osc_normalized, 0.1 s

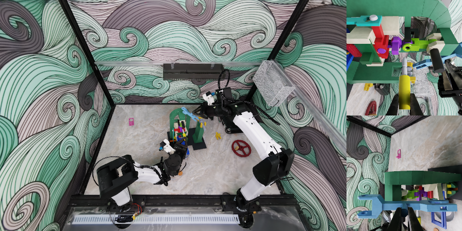R 388 -64 302, 37 74 -56, 11 -64 -76, 10. L 280 -8 195, 94 -35 -1, 1 -1 100, 15. Camera -126 57 887, 64 0 -76, 0 -100 0

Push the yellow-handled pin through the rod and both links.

[0.000, 0.000, 0.000, 0.000, 0.000, 0.000, 1.00, 0.000, 0.000, 0.000, 0.000, 0.000, 0.000, 1.00]
